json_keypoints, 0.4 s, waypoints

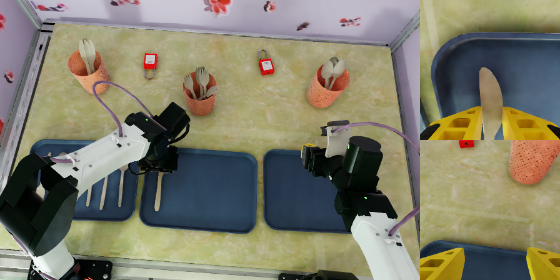R 337 -289 116, 73 12 -68, 16 -99 0, 52. L 283 111 32, -1 0 -100, 0 -100 0, 16. Camera 57 -23 879, 34 1 -94, 7 -100 1
{"right": {"points": [250.0, -303.4, 197.3, 331.4, -253.8, 116.0, 342.8, -325.1, 116.0]}, "left": {"points": [284.0, 111.3, 152.3, 283.2, 93.5, 32.3, 283.2, 129.4, 32.3]}}

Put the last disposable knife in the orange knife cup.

{"right": {"points": [250.0, -303.4, 197.3, 331.3, -253.6, 115.9, 342.8, -325.2, 115.9]}, "left": {"points": [278.9, 113.7, 182.5, 278.9, 103.3, 62.5, 278.9, 123.3, 62.5]}}
